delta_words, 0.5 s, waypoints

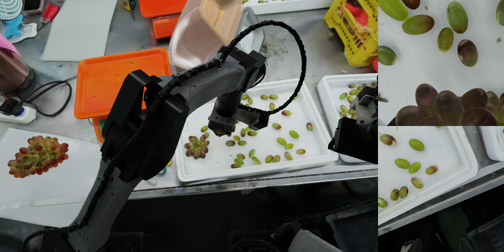R 322 462 160, 5 99 15, 94 1 -34, 34. L 76 577 283, -4 100 -4, -33 -5 -94, 67. Camera 654, -4 90 43, 100 4 0

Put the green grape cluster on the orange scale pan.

R left 1 near 1 tipaway 0 open 1 L left 60 up 101 away 26 tipaway 2 tipright 2 close 4
